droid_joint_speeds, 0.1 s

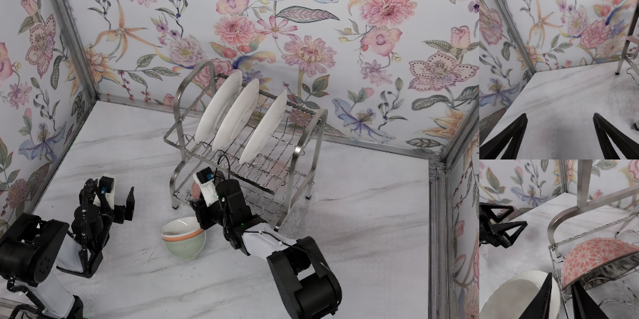R joints 42 113 68 15 -15 3, 374 92 115, 45 75 -48, 79 -58 -18, 26. L joints -2 91 11 71 -8 9, 363 323 112, 98 13 -16, 10 -98 -18, 94. Camera -251 -175 1204, 58 14 -80, 24 -97 0

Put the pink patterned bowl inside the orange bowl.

[0.00, 0.00, 0.02, -0.01, 0.00, 0.00, 0.72, 0.00, 0.00, 0.00, 0.00, 0.00, 0.00, 0.00]
